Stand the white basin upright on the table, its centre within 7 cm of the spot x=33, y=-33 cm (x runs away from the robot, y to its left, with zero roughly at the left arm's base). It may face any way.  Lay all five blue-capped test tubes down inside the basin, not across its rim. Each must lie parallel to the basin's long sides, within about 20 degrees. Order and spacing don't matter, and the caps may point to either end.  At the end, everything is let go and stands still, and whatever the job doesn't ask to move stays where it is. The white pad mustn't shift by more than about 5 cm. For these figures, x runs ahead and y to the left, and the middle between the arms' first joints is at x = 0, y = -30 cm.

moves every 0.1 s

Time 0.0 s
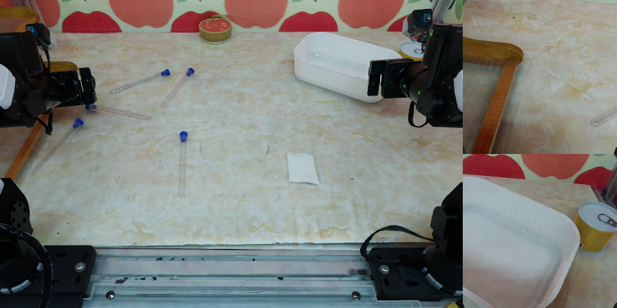C547 R582598399512536592599488492096 L412607399490547588599498512096

R498498501498497500460 L508496495497500500460
R495496502496494500460 L515492490494500499460
R491493503494490499476 L525486484490500499460
R489485506494487499500 L531481481488500499480
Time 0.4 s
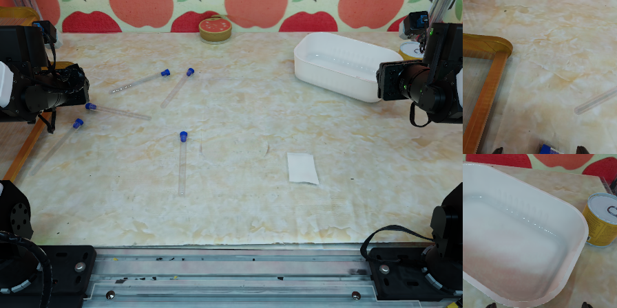C547 R581600398507542590599487498054 L418604395493551585600498510043

R488484507493485499500 L532483478485499498489
R489489505494488499500 L519492482487497499500
R488495503492487498500 L518500478484496499500
R486498501491486498500 L522503474482496500500
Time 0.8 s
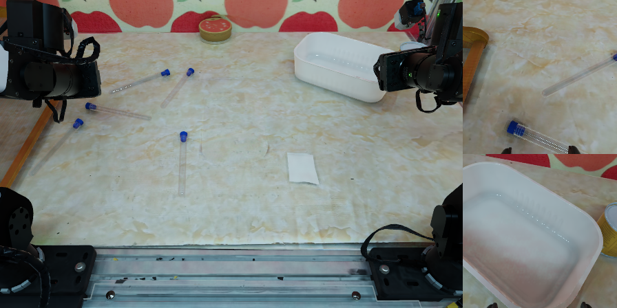C547 R579598400498549587599486510054 L427601390495561579600498508037

R486494503491485498500 L530495472482497499500
R489492503494488498500 L522491480488497499500
R488494502494487498500 L518494478487495500500
R488497502492486497500 L520500475484495500500
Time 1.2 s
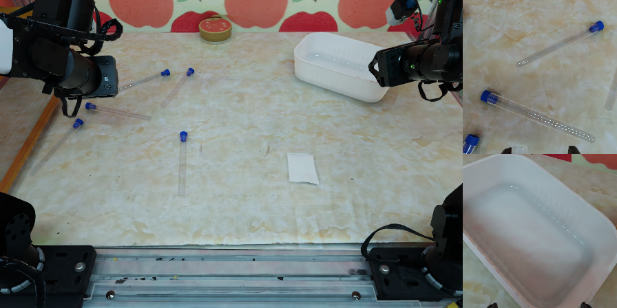C547 R576597400490555583596485522054 L437599384497571570600498507037

R487496503491485497500 L529499472483496500500
R490497504493488498500 L521498479487496500500
R489501501492487498500 L518503477486495501500
R488504500491486497500 L520506475484495501500
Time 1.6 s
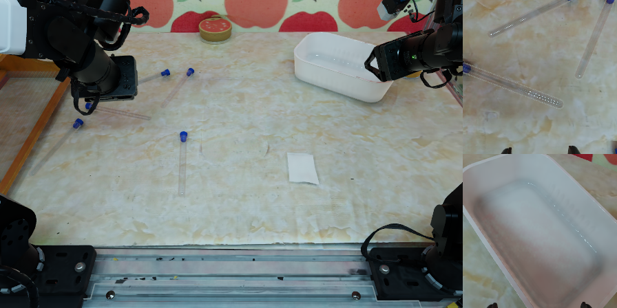C547 R573596402482561577593484534054 L447599378498580560600498506037

R487502502491485496500 L528504473483496501500
R489500502493488497500 L521501479487497501500
R488501500493487497500 L519505478487496501500
R487502499492486496500 L521508475486496501500
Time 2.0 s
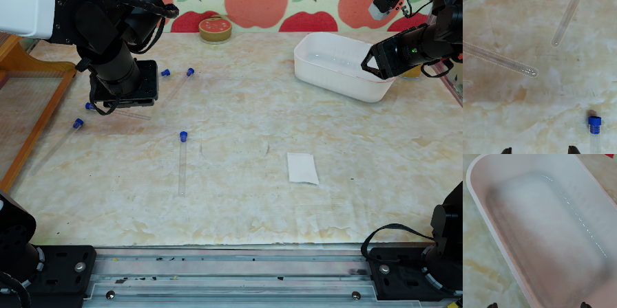C547 R572596403478567570588483544054 L456600372498587549600499506037

R486501501491484495500 L529510473484497501500
R488500501493487497500 L523507478487497500500
R485502500493486496500 L519508480488496500500
R484504498492486496500 L517510481488496500500
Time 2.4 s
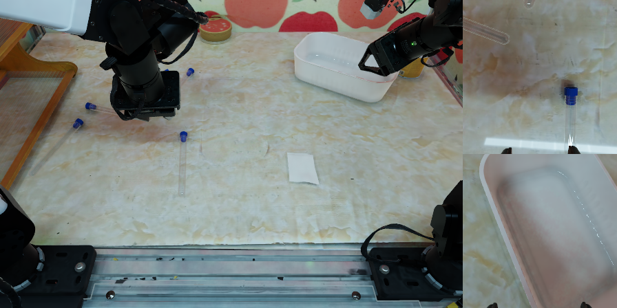C547 R570597404474573563582481555054 L465603366498593538600499506037

R484503499493485496500 L519511481488497500500
R486502500494487496500 L519509482490498500500
R485503499493485495500 L514507485491498500500
R483504500492483494500 L511505488493498501500
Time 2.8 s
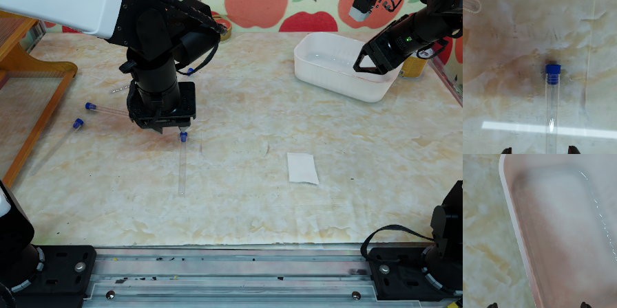C547 R567598405471578556573480565054 L471607362499596529600499506037

R483504500492483494500 L508504490494498501500
R485506498492485494500 L504502492495499501500
R487507496493486494500 L501500495497499501500
R488507497493487494500 L500498497
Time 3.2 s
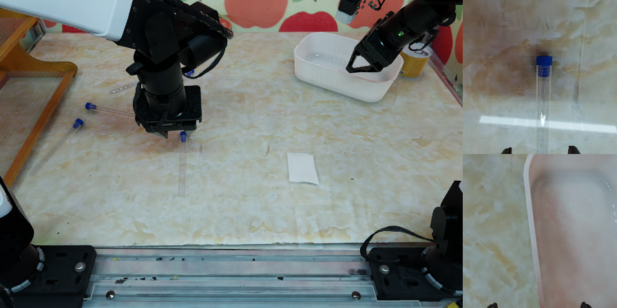C547 R563599406469583547562480576054 L473608360500596527600499507037

R491505497494489494500 L500498497
R492505498495491494500 L499498497
R493505497496492495500 L500498497
R495504498496494496500 L500498497
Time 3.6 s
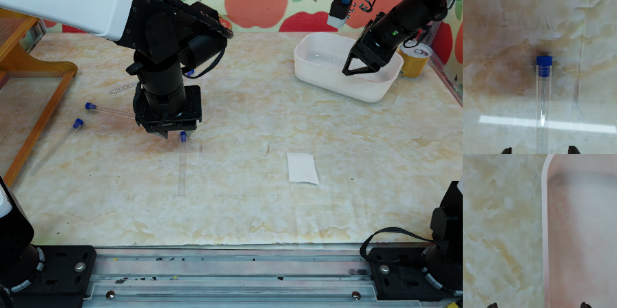C547 R561601406470586542554480581054 L473608360500596527600498507037

R497502498497496498500 L499498497
R498501499498498499500 L499498498
R498500499 L499498498
R497500499 L499498497
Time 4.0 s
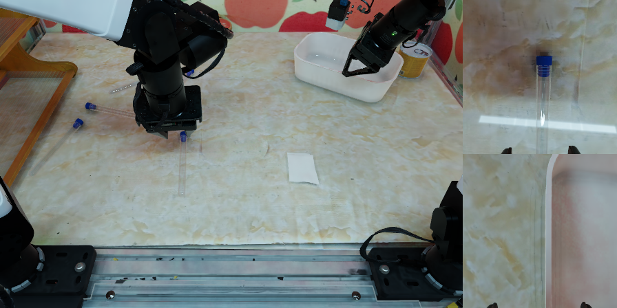C547 R561601405470586541553480582054 L473608360500596527600498507037

R497500499 L499498497
R497500499 L499498498
R497500499 L499498498
R497500499 L499498497
R498500499 L499498497
L499498497
L499498498
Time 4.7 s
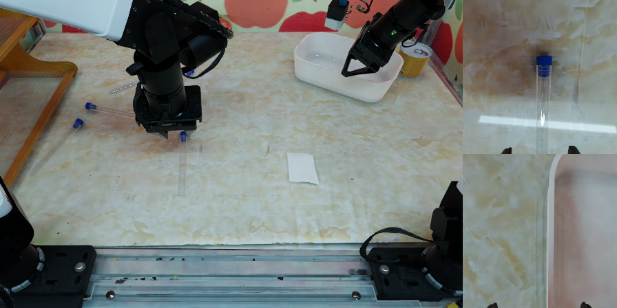C547 R561601405470587540552480583054 L473608360500596527600498507037

L499498498
L500499498
L499499497
L499500497
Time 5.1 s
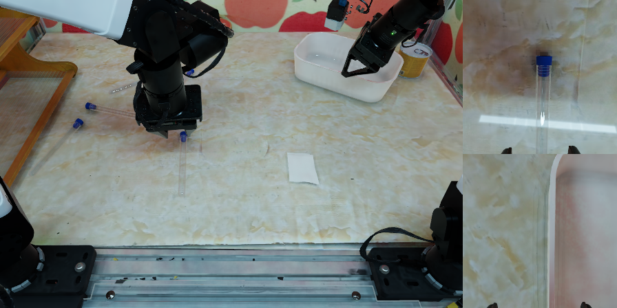C547 R561601405470587539552481583054 L473608360499596527600499507037

L499499498
L499499498
R501507505 L500508497
R503515510 L500516495
R501525516500499500500 L500526493
R498528519 L498532492
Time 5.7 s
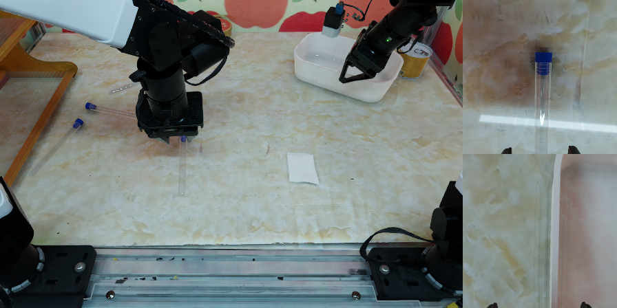C547 R561607407470588536551483584054 L473612359499597526600499507037

R497524520503499500500 L498531493499500502500
R495518519504500500500 L500526496
R494512517505500500500 L501522497500501500500
R494509516505500500500 L500519497
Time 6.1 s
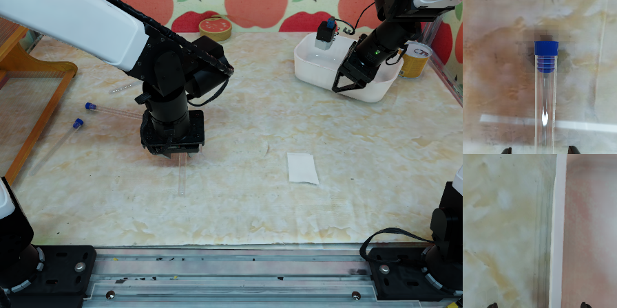C547 R559615410470589535550483585054 L473620358498597525600500506037

R496507513504501500500 L499516497
R498505511503501501500 L499514496
R499503509503502501500 L499514496
R499502508503502501500 L498514495
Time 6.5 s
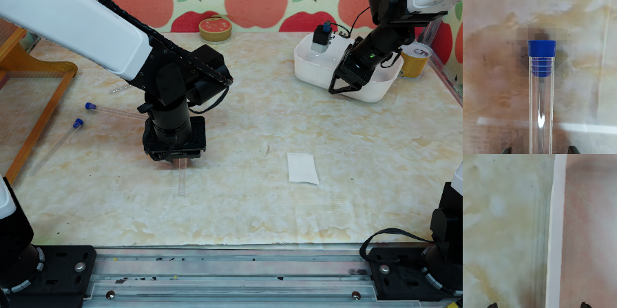C547 R559617412470588536550482585054 L474623358499597526600499506037

R498502507503502501500 L497514495
R499503505 L497512495
R499503504 L496512495
R500503502 L496511495
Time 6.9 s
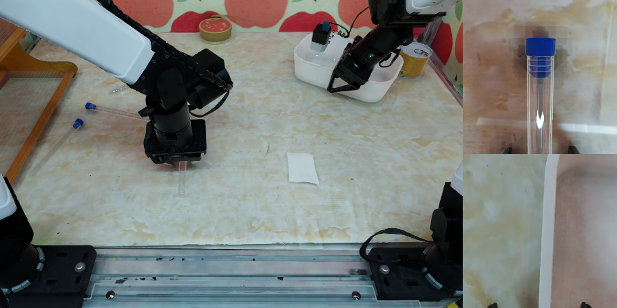C547 R558617413469587538550480585054 L474624358499597526600499506037

R500502502 L496511495
R500502501 L496511494
R500502501 L496511494
R500502501 L495511494
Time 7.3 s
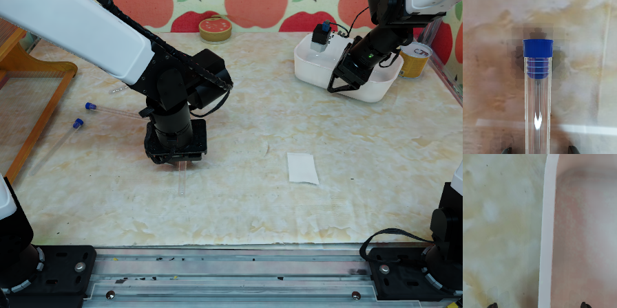C547 R558617413469587538550480585054 L474624358500596527600499506037

R500502501 L495511494
R500502501 L495511494
R500502501 L495511494
R500503499 L495511494
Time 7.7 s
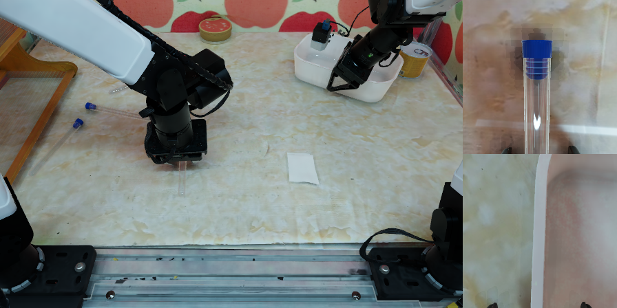C547 R558617414469587539551480584054 L475624358500596527600498506037

R500503498 L495511494498500502500
R500503498 L494511493498500502500
R500504497 L494511493498500502500
R500504497 L494511493498500502500
R500504497498500500460 L494511493498500502464
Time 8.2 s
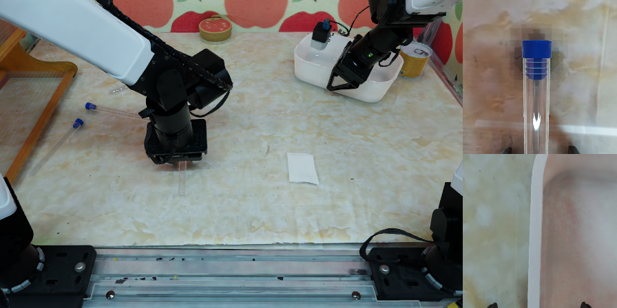C547 R558617415469586540551480583044 L475624359501596528600497506026

R500504497498500500460 L494511493498500503464
R500504497498500500465 L491511492497500504485
R500502497499500500485 L488511491496500505489
R500501497 L487512491496500506489
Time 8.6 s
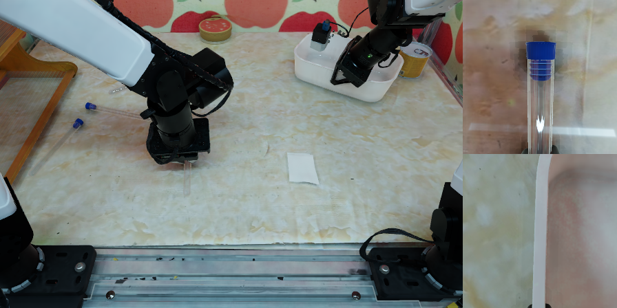C547 R558617414469587539551480584004 L477624359503596529600495505012

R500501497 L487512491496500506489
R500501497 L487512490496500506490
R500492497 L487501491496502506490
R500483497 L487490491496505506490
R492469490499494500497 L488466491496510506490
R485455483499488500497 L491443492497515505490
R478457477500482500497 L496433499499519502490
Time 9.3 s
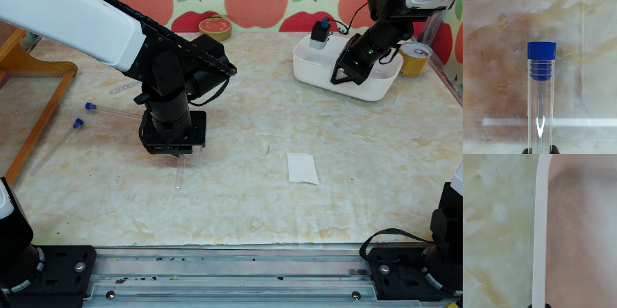C547 R557616412469588535550483585004 L475618357501597525600499499012

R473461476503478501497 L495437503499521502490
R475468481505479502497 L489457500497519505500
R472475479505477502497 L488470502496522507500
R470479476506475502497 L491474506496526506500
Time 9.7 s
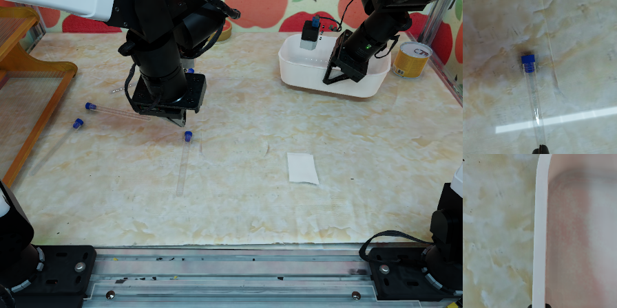C547 R550611405464590526531485594004 L476600361507596526598498479000

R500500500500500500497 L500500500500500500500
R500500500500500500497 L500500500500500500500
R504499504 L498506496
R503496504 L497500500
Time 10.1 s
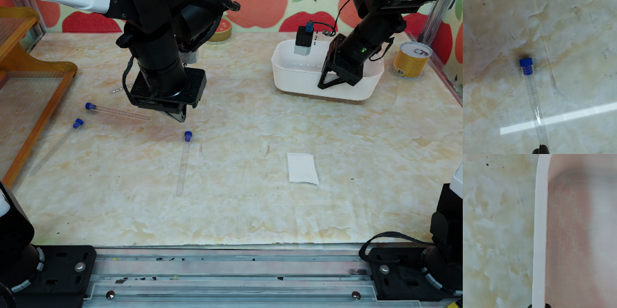C547 R547612403463590523528487595004 L476599361508596526597498476000

R502494504 L497499500
R502494504 L497499500
R502494504 L498500500
R502494504 L499500500
R501494504 L500500500
R501494504
R501494504
R501494504
R501494504
R501494504
R501494504
R501494504
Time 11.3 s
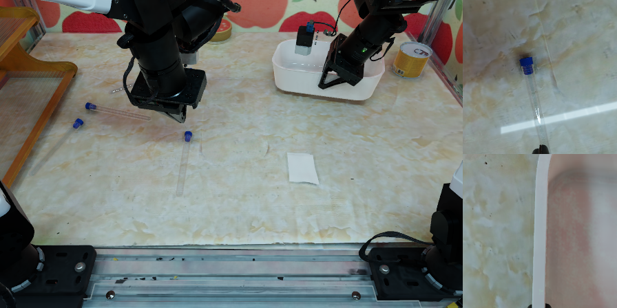C547 R548612403464590523528487595004 L476600361508596525597498476000

R500495504
R499494503
R499495503
R499495503
R499495503
R499495503
R499495503
R499495503
R499495503
R499495502
R499495502
R499496502
R499496501
R499496501
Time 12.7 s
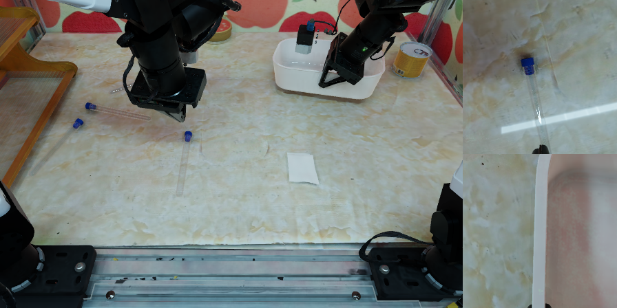C547 R548611404463590524528486595004 L476599361507596525597499476000

R499496501
R499496501
R499496501
R499496501
R499496501
R499497501
R499497500
R499497500
R499497500
R499497500
R499497500
R499497500
R499498500
R499498500
R499498500
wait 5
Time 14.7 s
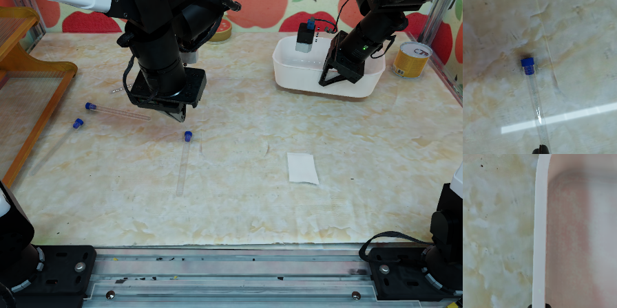C547 R548611404463590525528485595004 L476599361507596525597499476000

hold
hold
R500501500
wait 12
L499510498500496499536
L498520496500493500536
L496534492499488501523
L494545489498485502500
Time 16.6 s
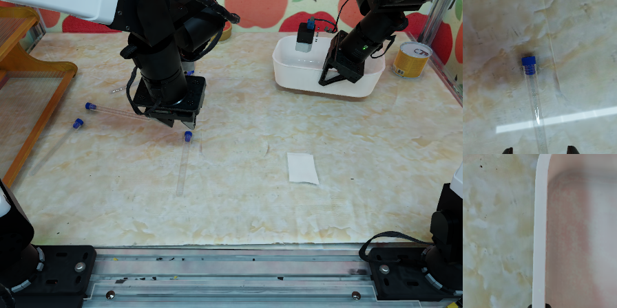C547 R548611404463590525528485595004 L476603361507596526598498481036

L494546489498484502500
L495542494500487501500
L497536498501491500500
L498531501502494499500
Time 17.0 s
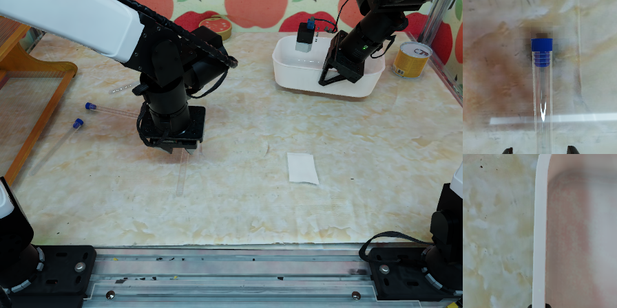C547 R548611404463590525528485595004 L474617358501597524600501494036

L499524501502496499500
L498520500
L498517500
L497517498
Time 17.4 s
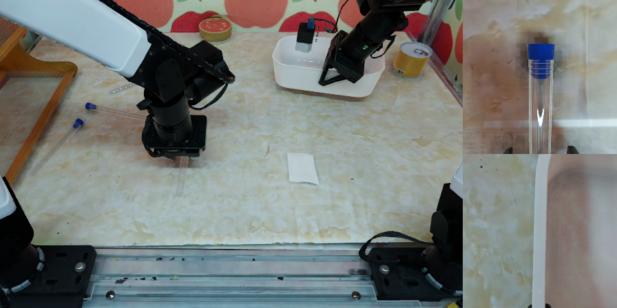C547 R548611404463590525528485595004 L475622359502597525600499497036

L495516497
L495515497
L494513496
L494514497
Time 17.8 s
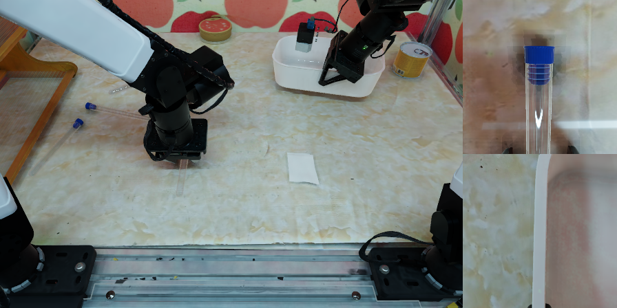C547 R548611404463590525528485595004 L475624359502597526600498497036

L494517496
L492517495498500503500
L492517494498500503500
L491517493497500503500
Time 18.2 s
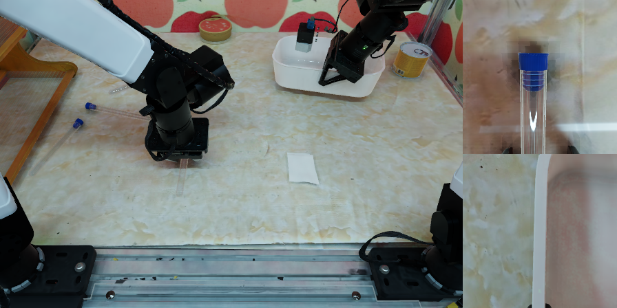C547 R548611404463590525528485595004 L476624360503596527600497497036

L491517493497500503500
L491517493497500504500
L491517492497500503500
L491517492497500503500
L491517492497500503500
L491517492497500503500
L491517492497500503500
L491517492497500504500
L491517492497500503500
L491517492497500503500
L491517492497500504500
L491517492497500503500
L500500500500500500500
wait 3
L498504499
L496507499
L496507499500500500464
L495507498499500501464
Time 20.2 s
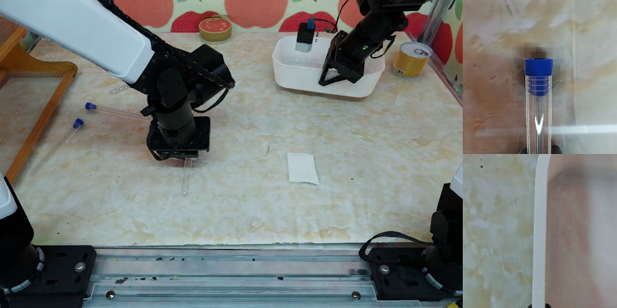C547 R548611404463590525528485595004 L477624361505596529600495497014

L493507496499500502485
L492507495498500502488
L492507495498500502488
L492507495498500502488
R496497496500496500497 L492497495498503502490
R491493491500493500497 L491487495498505502490
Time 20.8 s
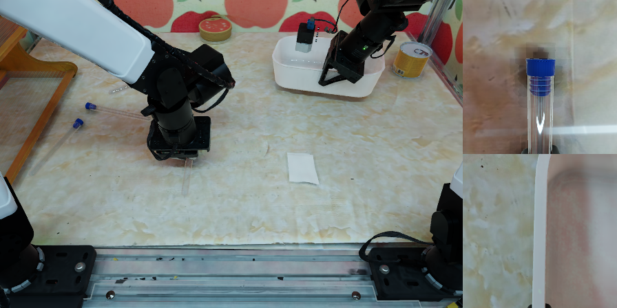C547 R548611404463590525527485595004 L477624361505596529600496496013

R486490486500488500497 L491472495498508502490
R482486481500485501497 L493457496499511501490
R477482478501482501497 L498447499500513500490
R481481482501486501497 L499457499500511499490
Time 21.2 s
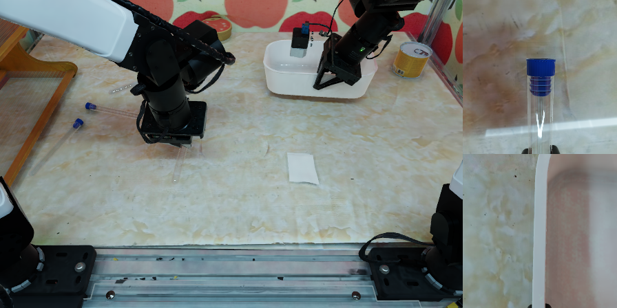C547 R543610400460590519514486598004 L476613361507596529599496489013

R480481481502485501497 L496462499498513501490
R479484479502483502497 L493463499497517502490
R479486479502483502497 L495461501498517501490
R474489473501479502497 L498459507499522499490
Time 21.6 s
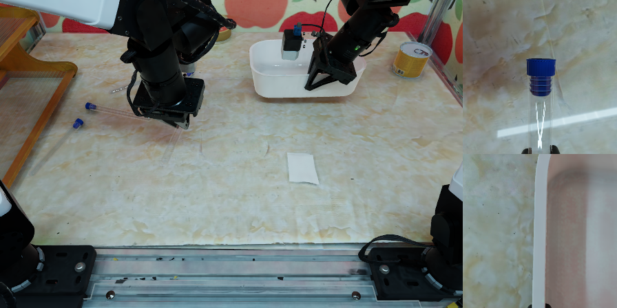C547 R537608395457589514499484599004 L475603363509596527597498477013

R471491469501476502497 L498463510499526499490
R468493464500473502497 L499470514499529500490
R467493462500472502497 L500475516499531500490
R468493462500471503497 L502483517498533501490
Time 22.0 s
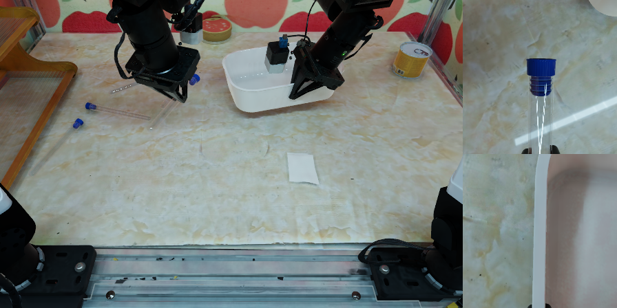C547 R529608388454589505477483596004 L475594369515596525591497458013

R469493462500472503497 L502489518497534501490
R469495462500472503497 L502492517498532500490
R470496463499473503497 L503493515498530499490
R479496472498480502497 L504493508499523499490
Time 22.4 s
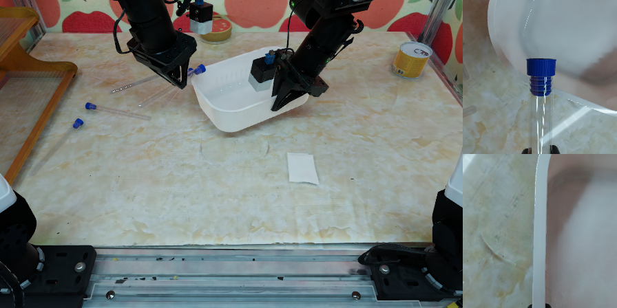C547 R518608378453588493451480585004 L474592377518596519577498436013

R486505479498485502497 L505494503499517498490
R491511486498490501497 L504495499499513498490
R492516487497492501497 L504495499499509498490
R493520486496493500497 L503495501499507498490
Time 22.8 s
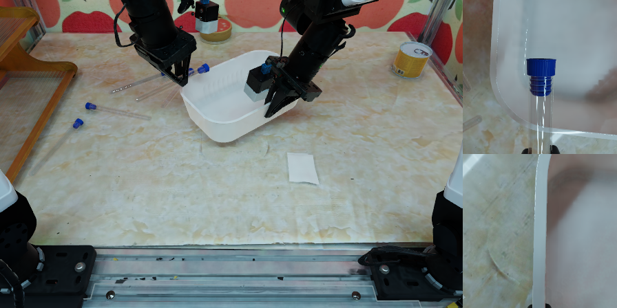C547 R515609375452587489441478578004 L475592378520597516568499427013

R493520487495494500497 L503495501499506498490
R494515490496495500497 L503496501499505497490
R496512492497497500497 L503496500499504497490
R498511492497498500497 L503496500499503497490
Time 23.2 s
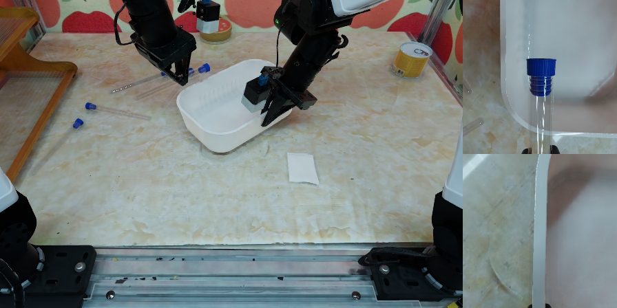C547 R513613373453587486438479575004 L475592379520597516566499424013

R499513492496498500497 L503496499499502497490
R499513493496499500497 L503496500499502497490
R498513493496499500497 L503495500499502497490
R499510493496499500497 L503495500499502497490
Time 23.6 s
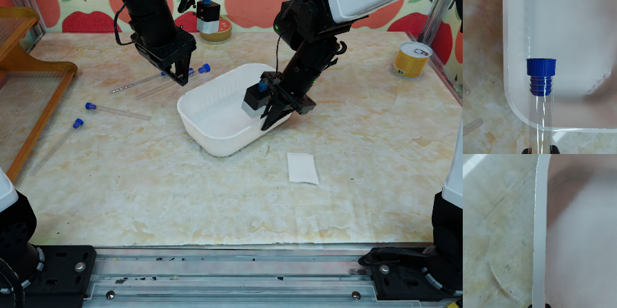C547 R513616373453587486437478575004 L475592379520597515565498424013

R499507493496499500497 L503495500500502497490
R499505493495499500497 L503496499500502498490
R499505492495499500497 L503496500500502498490
R499505492495499500497 L503496500500502497490
R499504492495499500497 L503496500500502497490
R499504492495499500497 L503496499500502498490
R499504492495499500497 L503496500500502498490
R499504492495499500497 L503496500500502497490
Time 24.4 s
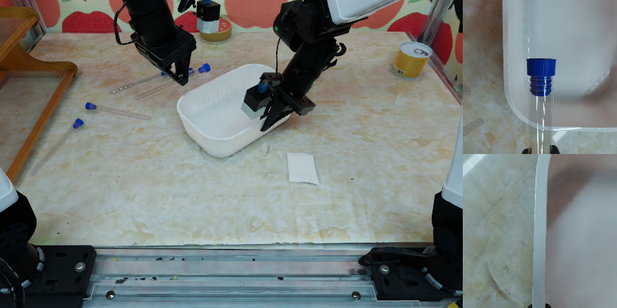C547 R513616373453587486437478575004 L475592379520597515565498424013

R499504492495499500497 L503496500500502497490
R500503493496500499497 L503496500500502498490
R499501495 L503496499500502498490
R500500496 L503496500500502498490
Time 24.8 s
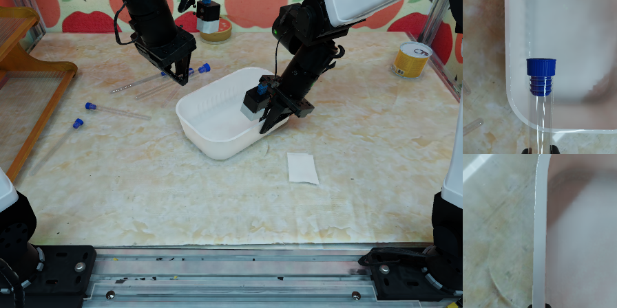C547 R512617372452587484437479575004 L475592379520597515565498424013

R501500497 L503496500499502497490
R501500498 L503496500500502497490
R502500498 L503496499500502498490
R502500498 L503496500
R502500498 L503496500500502497490
R502500498 L503496500500502497490
R502500498 L503496500
R501500498 L503496500
R501500498 L503496499
R501500499 L502496500
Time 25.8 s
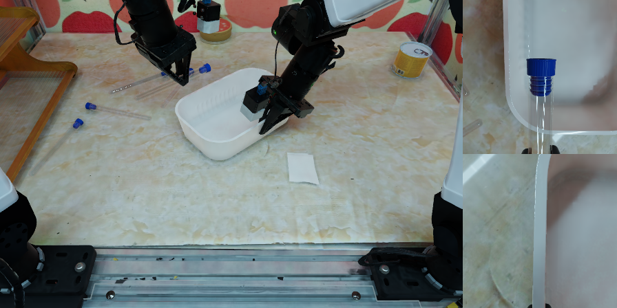C547 R512617372452586484437479575004 L475592378521597515565497424013

R501500499 L502496500
L502496500
L502496500
L501496500
R501500499499500499535 L501496500
R501500499499500499535 L502496500
